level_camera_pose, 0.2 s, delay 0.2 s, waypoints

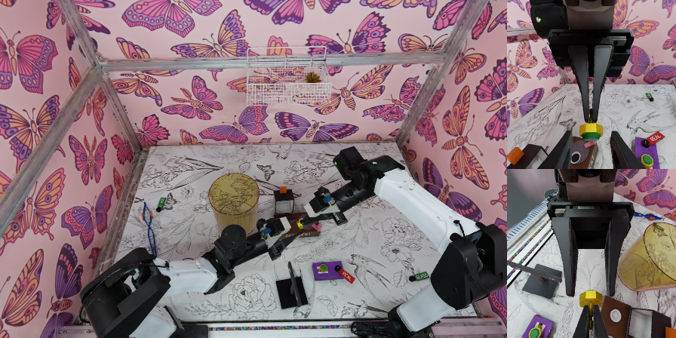R 130 656 359, -78 59 -22, -41 -21 89, 3. L 98 669 346, 91 0 41, 40 21 -89, 36. Camera 887, -1 77 64, 100 2 0
R532664340422559478459479589003 L525667337591500541540521411036

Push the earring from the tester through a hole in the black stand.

R532664340423560477458480588001 L526667337591498542541521411037
